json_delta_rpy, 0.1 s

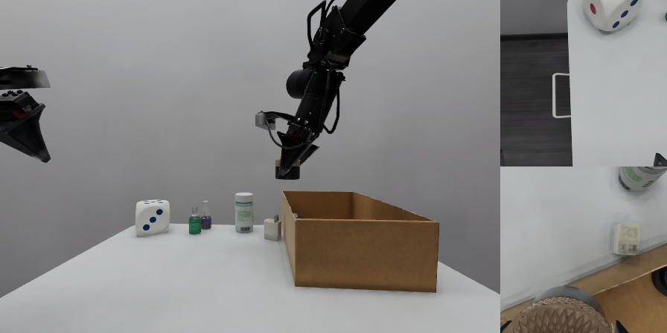R 385 -86 176, 18 36 -92, 90 -43 0, 50. L 258 333 205, 70 -6 -71, -8 -100 0, 78. Camera -37 -12 194, 100 1 -3, 1 -100 -1

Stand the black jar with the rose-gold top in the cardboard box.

{"right": {"position": {"x": 13.3, "y": -20.6, "z": -11.1}, "rotation": {"roll": 0.0, "pitch": -0.1, "yaw": -5.2}, "grip": 0.08}, "left": {"grip": 0.95}}
